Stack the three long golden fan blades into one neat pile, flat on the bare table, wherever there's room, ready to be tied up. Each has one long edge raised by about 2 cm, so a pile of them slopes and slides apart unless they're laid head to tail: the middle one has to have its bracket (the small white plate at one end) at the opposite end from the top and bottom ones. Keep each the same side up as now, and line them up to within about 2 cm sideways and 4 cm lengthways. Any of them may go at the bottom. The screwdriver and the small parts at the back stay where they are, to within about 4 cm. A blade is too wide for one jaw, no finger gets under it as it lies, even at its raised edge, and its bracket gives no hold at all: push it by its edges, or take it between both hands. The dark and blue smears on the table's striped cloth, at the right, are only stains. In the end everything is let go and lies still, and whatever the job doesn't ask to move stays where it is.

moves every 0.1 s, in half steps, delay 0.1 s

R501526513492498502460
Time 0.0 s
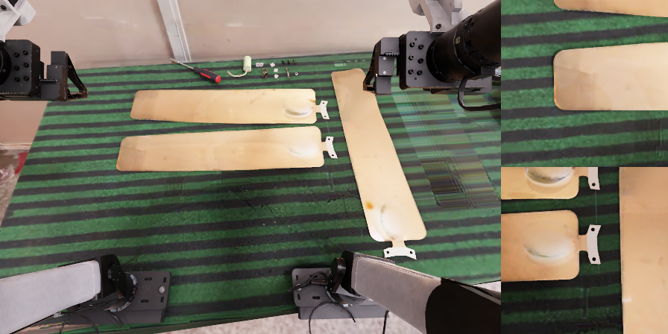C563 R558569321499588548600501500095 L422573321500590543600500500095

R500554528486498503460
R500576539480496505460
R498586545476496507460
R499582547481496506460
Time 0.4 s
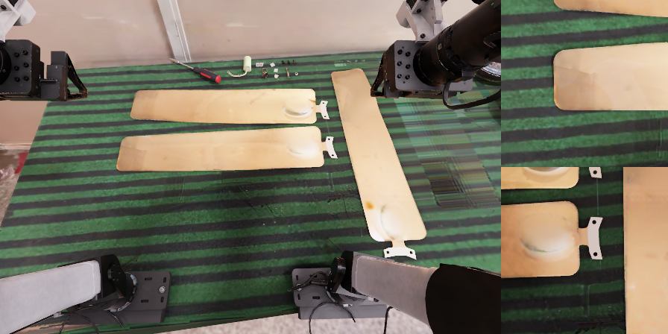C563 R558577325497591541600503500037 L422573321500590543600500500095

R496578546483494507473
R495580544482494508490
R495580544482494508500
R493582541481494506500
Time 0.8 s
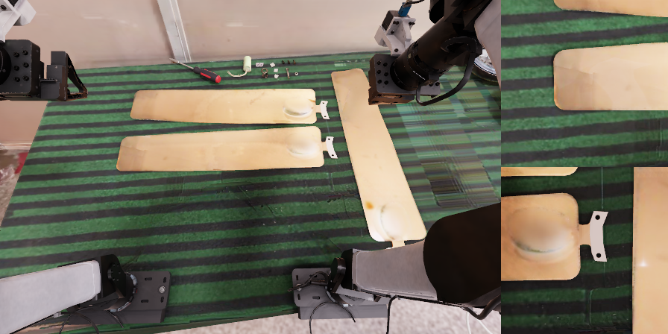C563 R559588331494595531600506500000 L422573321500590543600500500095

R491584537481492506500
R491584537482492508500
R492584534482492508500
R492586534482494508500
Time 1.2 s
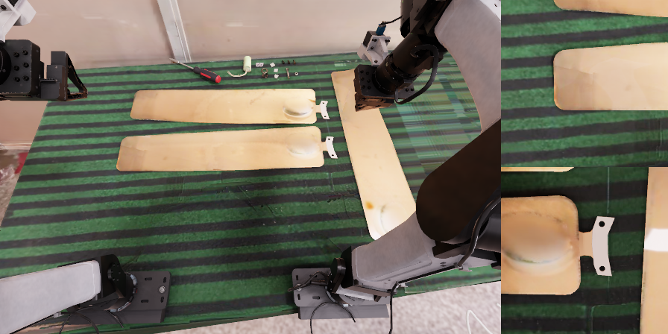C563 R559601338491597521600509501000 L422573321500590543600500500095

R490586531479494507500
R490584531482494508500
R490582531483494507500
R494578533486494508500
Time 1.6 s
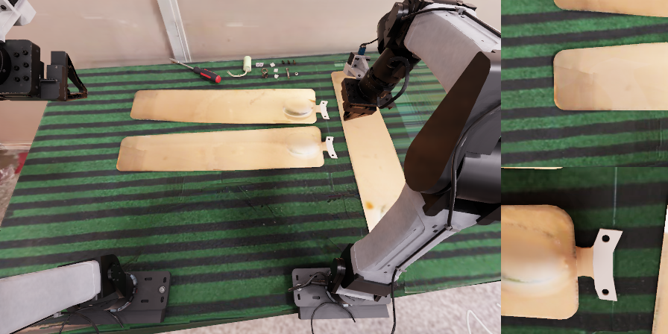C563 R559617344487599509599513501000 L422573321500590543600500500095

R493570532488494507500
R492550523491494505500
R492542514493494504500
R492534509496494505500
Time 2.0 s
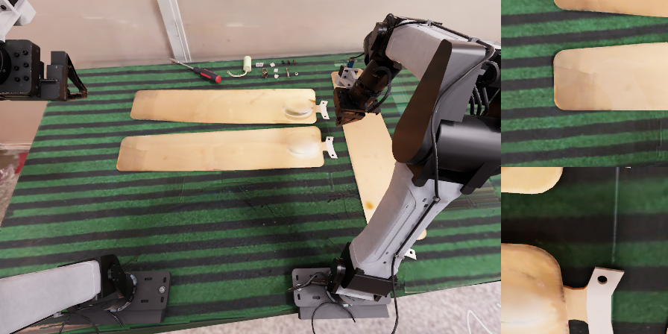C563 R560629348485599503599515501000 L422573321500590543600500500095

R492536509496496505500
R491536505493496504500
R490534503493496504500
R491528501493496504500
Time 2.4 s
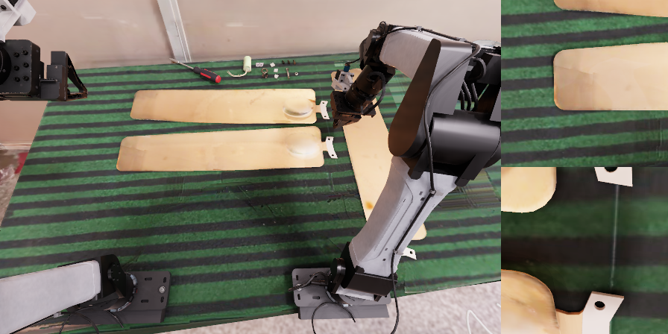C563 R560634350485599502599515502000 L422573321500590543600500500095

R490524499493496504500
R490522499496496505500
R490522499496496505500
R492522498493496504500
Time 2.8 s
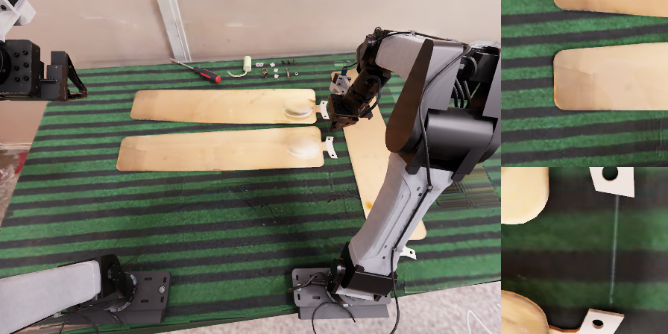C563 R560637351485599501599515502000 L422573321500590543600500500095

R492520493493496504500
R491516492493496504500
R491508492495496503500
R491506492493498504500
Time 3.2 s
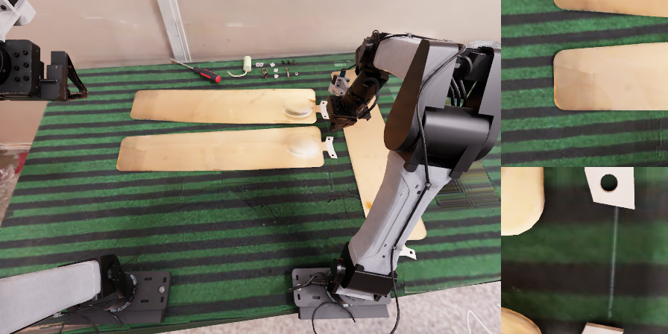C563 R560639352484599501599515502000 L422573321500590543600500500095

R490506490493498504500
R491506489493498504500
R492502491495498503500
R496500493
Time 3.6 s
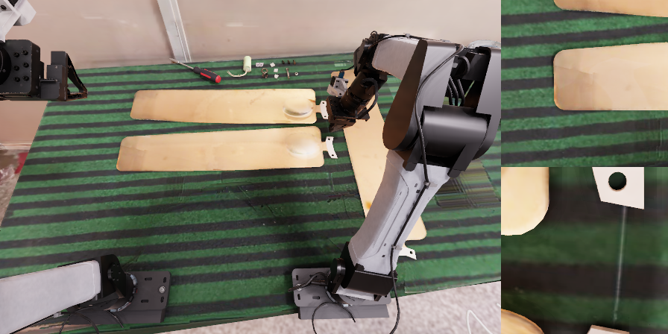C563 R559639351483599500599517503000 L422573321500590543600500500095

R498500497
hold
hold
hold
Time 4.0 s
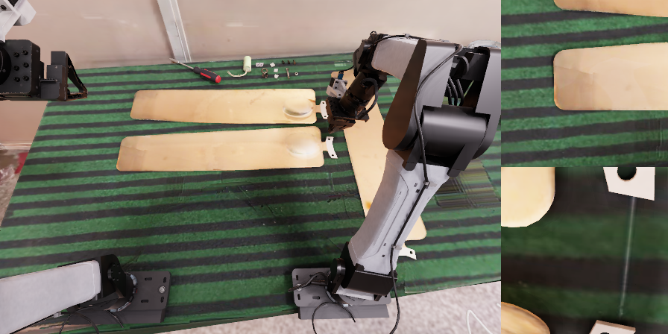C563 R558640350483598498598517503000 L422573321500590543600500500095

hold
R494512501
R485526502
R485534502
R490540499
R492532498
R487522498
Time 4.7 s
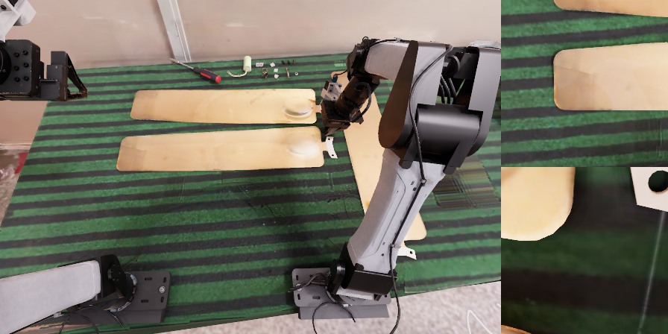C563 R556643351483598498598518505000 L422573321500590543600500500095

R468512497501504502500
R450508494500504504500
R433504492
R420500493500506504500
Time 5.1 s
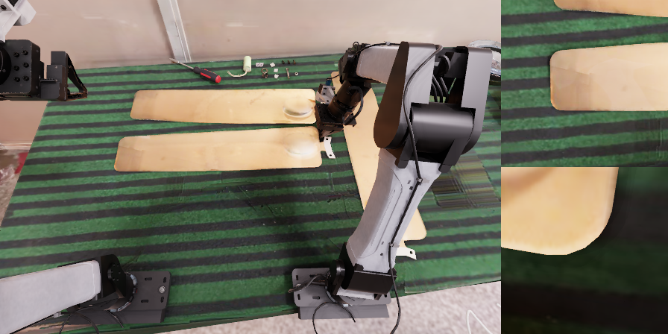C563 R551646350482598497598518506000 L422573321500590543600500500095

R411494493502506503500
R407488495505508501500
R427486498505508501500
R426486496505510501500
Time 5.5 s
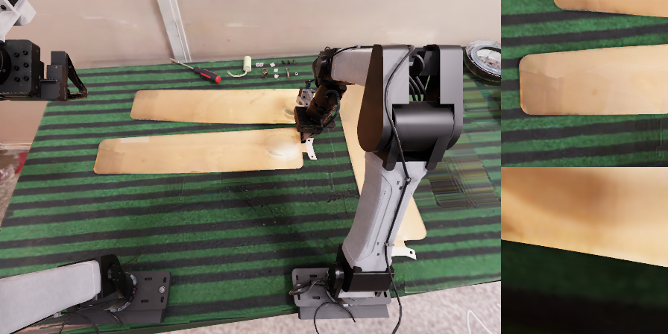C563 R538647349482598495598518508000 L422573321500590543600500500095

R423486498505510501500
R432486498505510501500
R425484497505508501500
R423484498505510501500
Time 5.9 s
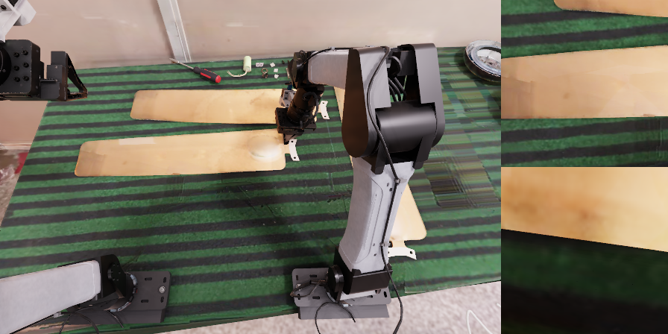C563 R525647348482598495598518508000 L422573321500590543600500500095

R438484501505510501500
R433484504508510502500
R429484509508510502500
R435484512508510502500
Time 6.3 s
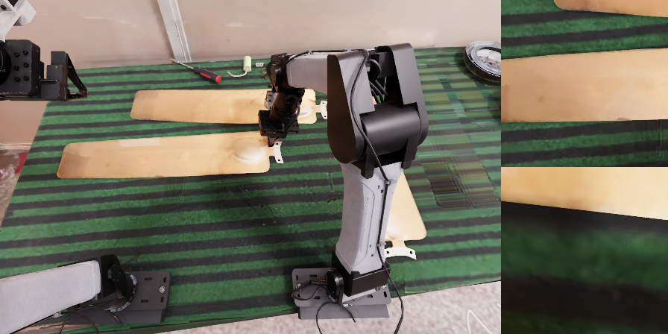C563 R515647346482598494598518507000 L422573321500590543600500500095

R441484513508508502500
R468492512505510501500
R488498511503510501500
R510490510503510498500
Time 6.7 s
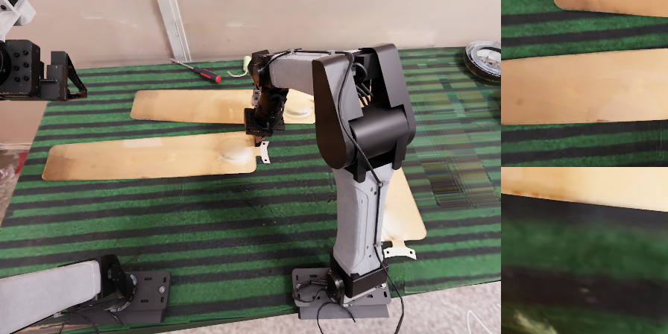C563 R506645346482598496598519507000 L422573321500590543600500500095

R527478510502508496500
R559458519505508497500
R588438528506506499500
R606438536509506499500
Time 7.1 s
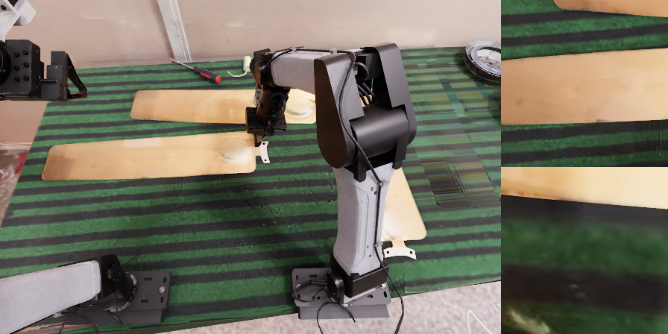C563 R509644346482598495598518504000 L422573321500590543600500500095

R603440535510502501500
R588450528511498503500
R584460526511496503500
R584466526511496503500
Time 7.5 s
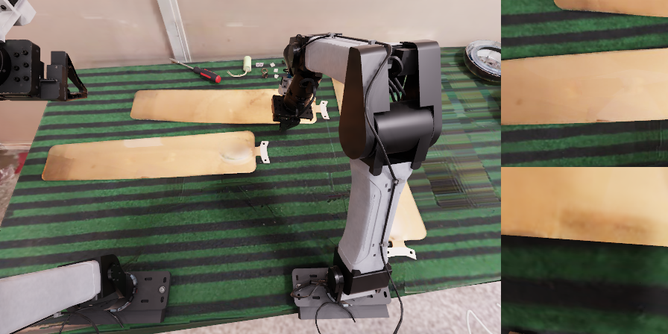C563 R525639352481598497598519501000 L422573321500590543600500500095

R585468527511496503500
R586474529511496503500
R585484527508496502500
R583496524506496503500
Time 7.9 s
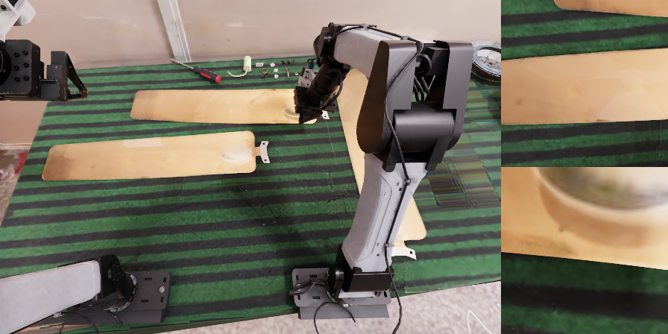C563 R539635357479598502598521501000 L422573321500590543600500500095

R584508521
R583512519502498503500
R578508520
R555504512
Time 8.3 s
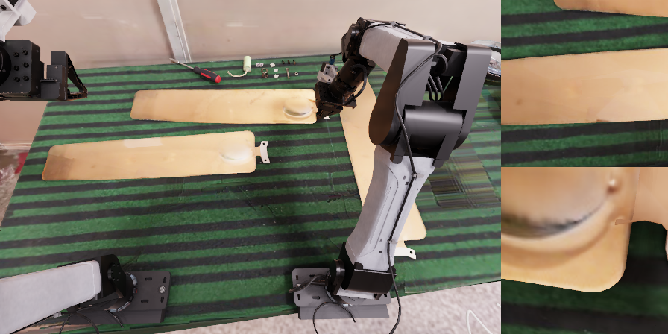C563 R552636361478597504598522501000 L422573321500590543600500500095

R544506509502496503500
R535510505
R534514508
R535514505
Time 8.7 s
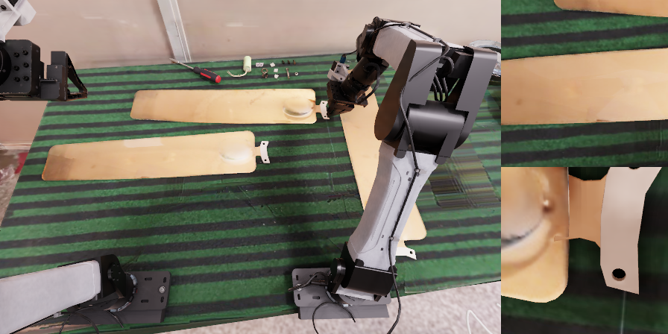C563 R559637363477597505597523503000 L422573321500590543600500500095

R531510505
R525508504503500501500
R524506505
R524506505
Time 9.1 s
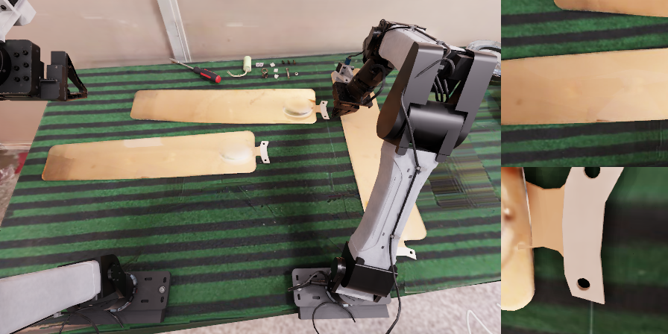C563 R563639364476597505597524503000 L422573321500590543600500500095

R525510507
R522508506
R515506503
R511502503
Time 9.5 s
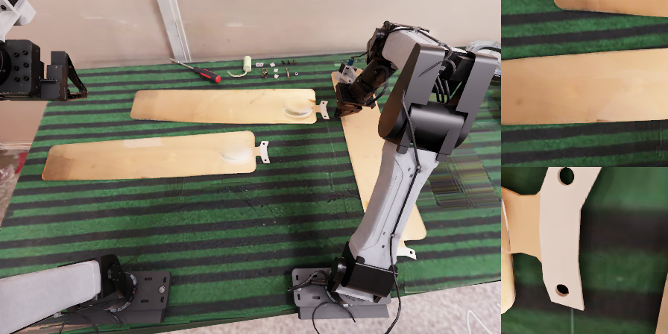C563 R566640365476597505597524503000 L422573321500590543600500500095

R508500502
R508500502
R509502499
R508502498
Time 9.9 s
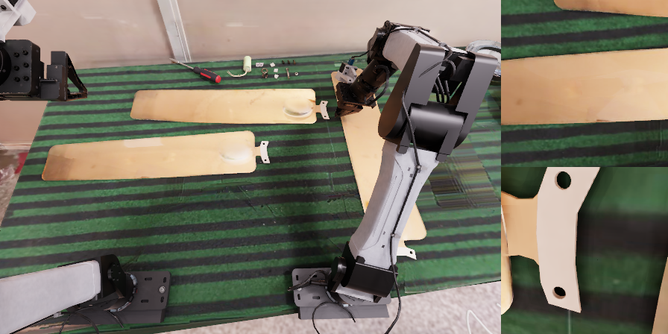C563 R566640365476597505597523504000 L422573321500590543600500500095

R506502499
R504502500
hold
hold
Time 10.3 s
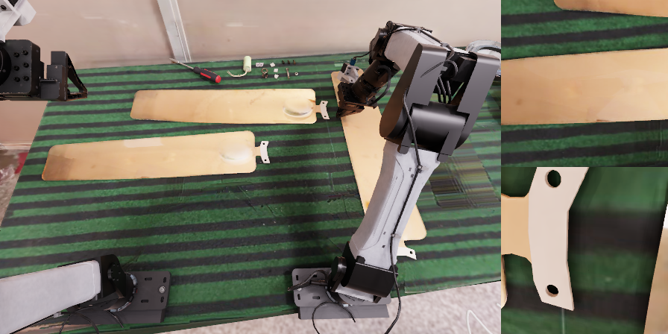C563 R567640365476597506597524503000 L422573321500590543600500500095

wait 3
R502506499
R504512500501502502500
R504514500
R505518497
R502522496
R501520495
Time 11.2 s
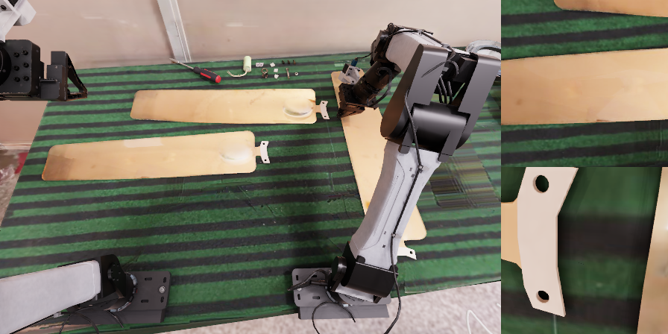C563 R568641365476597507597524502000 L422573321500590543600500500095

R500522496
R502522496
R501520497
R501520497
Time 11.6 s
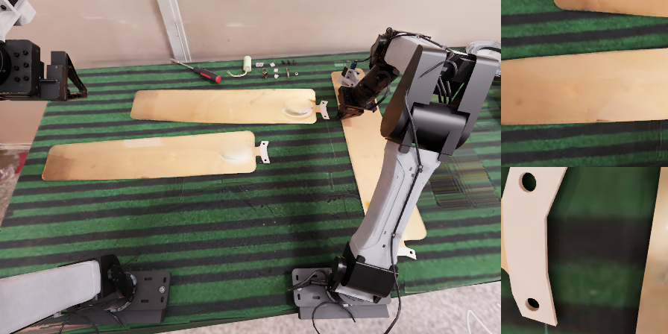C563 R568644365475597506597524502000 L422573321500590543600500500095

R500522496
R499520498
R498522497
R499522498
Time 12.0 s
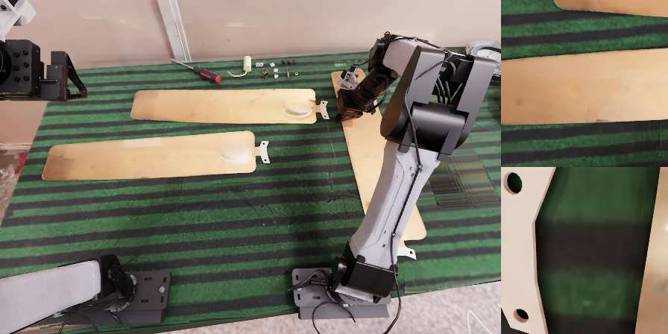C563 R568645365475597506597524502000 L422573321500590543600500500095

R500520496
R498520497
R500524496
R500500500
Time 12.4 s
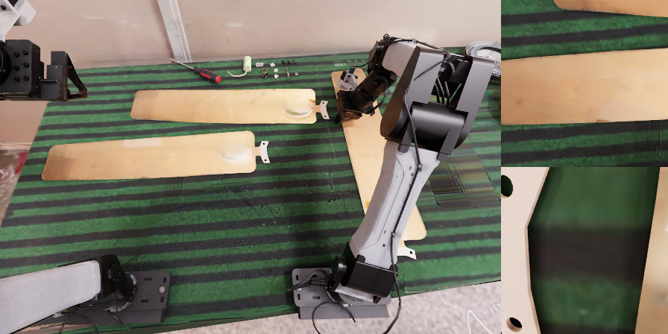C563 R568647365475597507597525502000 L422573321500590543600500500095

R500500500500500500500
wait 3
R509510495498500497500
R516518488495498496500
R538518490496502493500
R561520493499506491500
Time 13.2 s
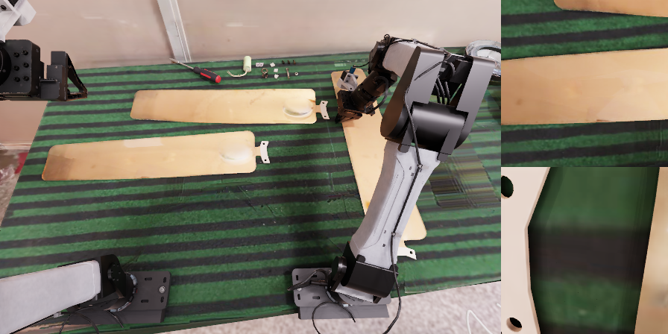C563 R568647365474596507597526502000 L422573321500590543600500500095

R578520495500510488500
R589522498501512486500
R591522498503512485500
R592522496503512485500
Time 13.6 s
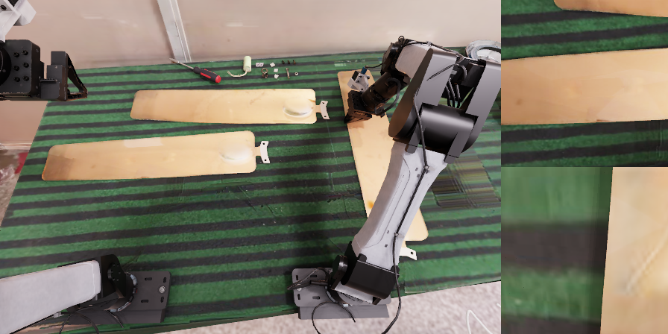C563 R576647365474596511597526498000 L422573321500590543600500500095

R593522493503514485500
R595522494503514485500
R595522492503514485500
R595524489503514485500
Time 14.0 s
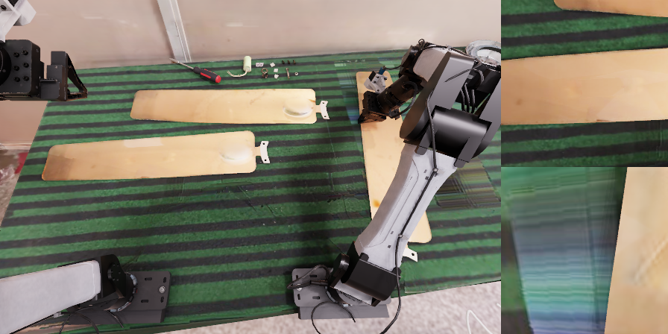C563 R587647365476596516597525493000 L422573321500590543600500500095

R593524486503514485500
R594524483503514485500
R593524481502514483500
R594526479502516483500
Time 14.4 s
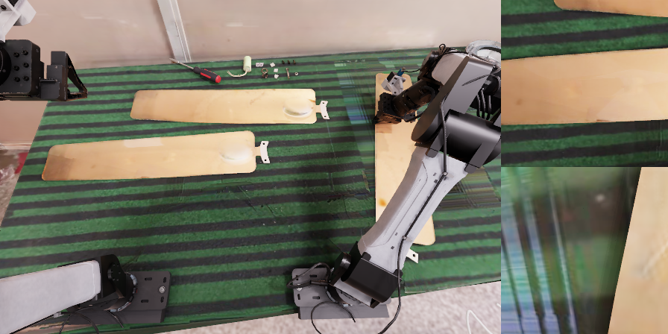C563 R598647364480595522596523487000 L422573321500590543600500500095

R592526475502516483500
R592526471500516484500
R589528465500516484500
R585528463499516487500
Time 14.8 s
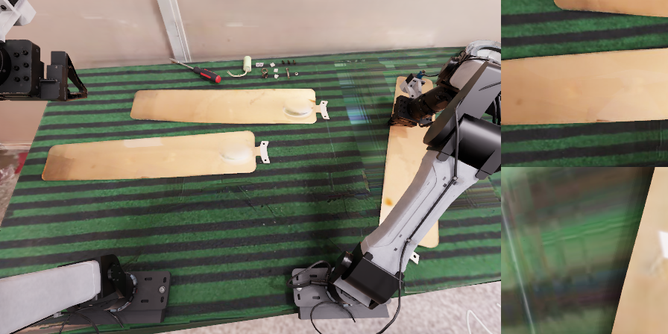C563 R610647363485595529596521481000 L422573321500590543600500500095

R563528469496512489500
R544528472491508489500
R513490495498502492500
R492452514501498495500
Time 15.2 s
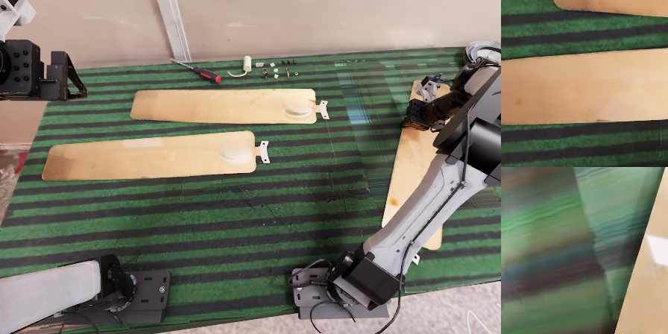C563 R617647361488594532595519478000 L422573321500590543600500500095

R499438487499498494500
R509428460495498491500
R512430445492498491500
R517434426490496490500
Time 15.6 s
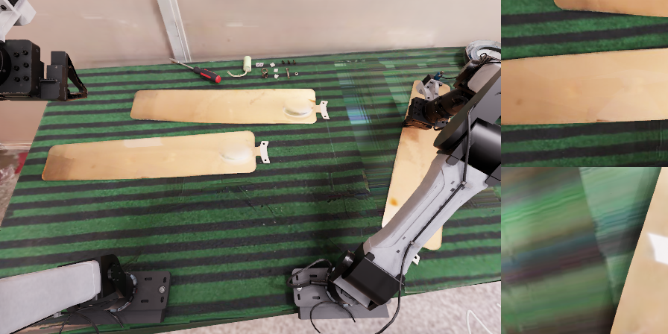C563 R617644359489595530596518478000 L422573321500590543600500500095

R524444413489496488500
R519458408487496489500
R518464407484494488500
R519466408484492488500
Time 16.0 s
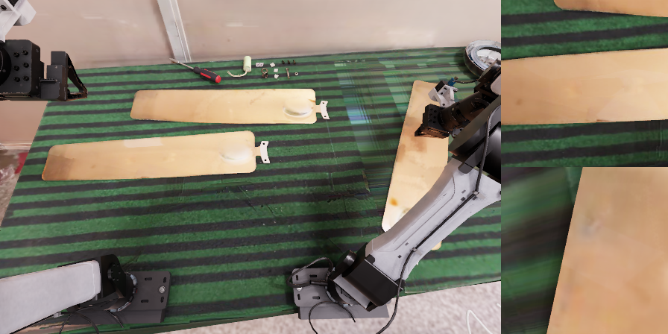C563 R620640346490597524596515478000 L422573321500590543600500500095

R519466413486492487500
R519468408486492487500
R520470406486492487500
R518472411486492487500
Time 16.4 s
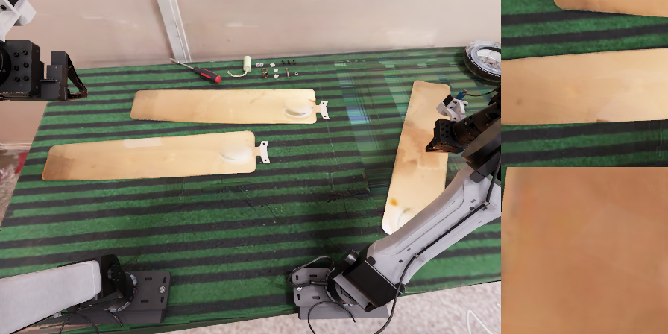C563 R623639333492598516597511479000 L422573321500590543600500500095

R520474410486492487500
R519478413484492488500
R517478417484492488500
R513478437490494490500
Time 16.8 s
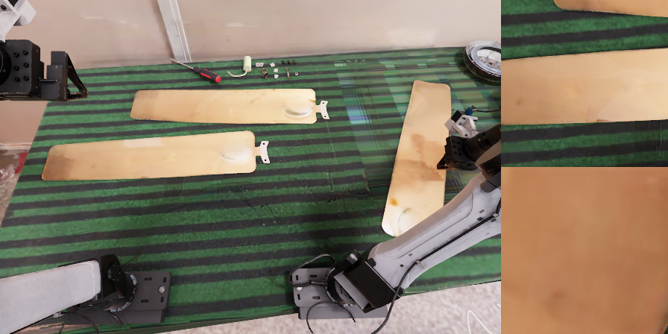C563 R626639320494599509598508481000 L422573321500590543600500500095

R509480447490494490500
R506482455492494491500
R508484458494496490500
R510482462494496490500
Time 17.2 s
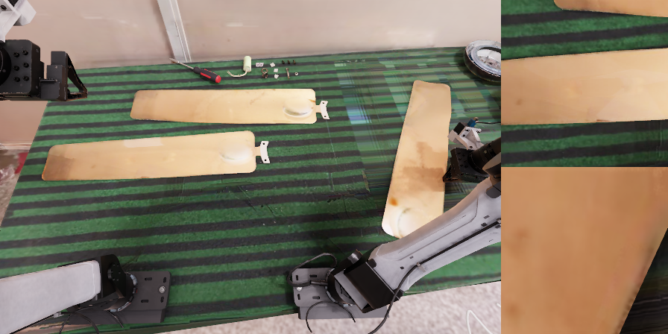C563 R627641312495600504598506483000 L422573321500590543600500500095

R511480471496498489500
R511478475497496490500
R509480476497498490500
R508480474497498490500
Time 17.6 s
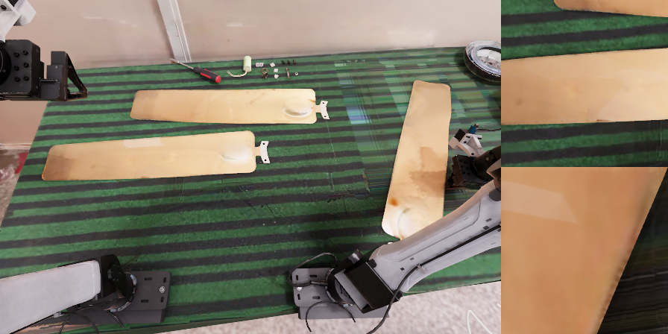C563 R628642308496600502599505484000 L422573321500590543600500500095

R506482474497498490500
R506480478498498492500
R506476487499498491500
R507474492499500491500
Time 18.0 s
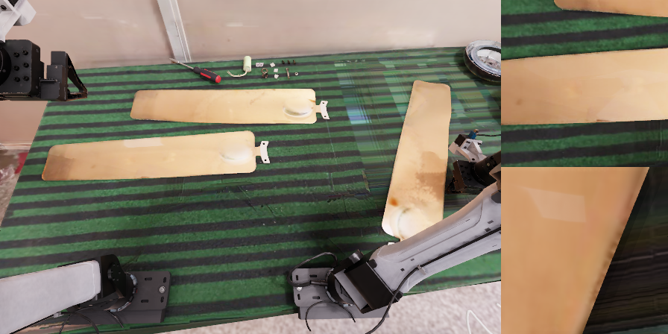C563 R629643305496600500599504484000 L422573321500590543600500500095

R503474494499500491500
R503474494499500491500
R503474494500500493500
R502476496500500493500
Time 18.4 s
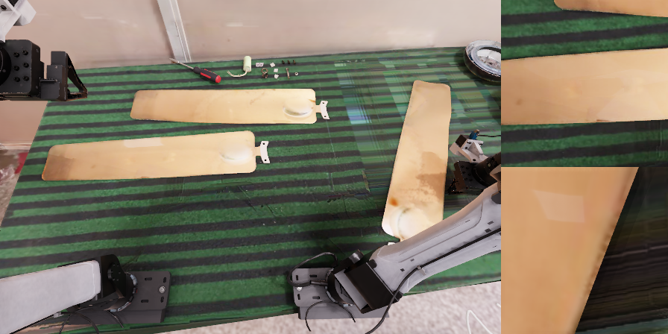C563 R629642305497600500599503485000 L422573321500590543600500500095

R501486497
R498498497
R498504497
R497504499
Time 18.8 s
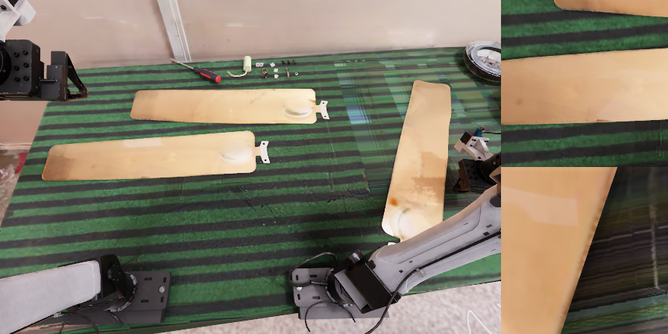C563 R630639304500600500599500485000 L422573321500590543600500500095

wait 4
R503514489
R507526480500498500500
R500534484
R497536495
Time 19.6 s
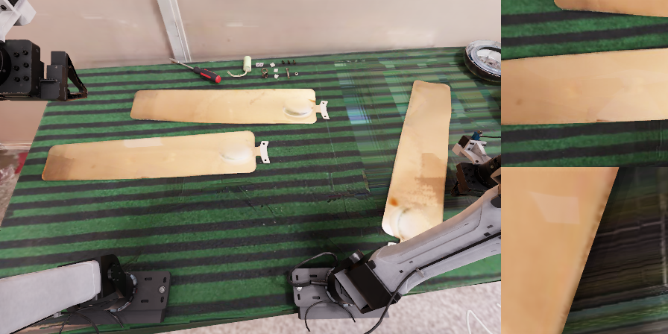C563 R629641302499600499599501485000 L422573321500590543600500500095

R479526512503496501500
R465514520
R443506530503500501500
R426496540504504500500
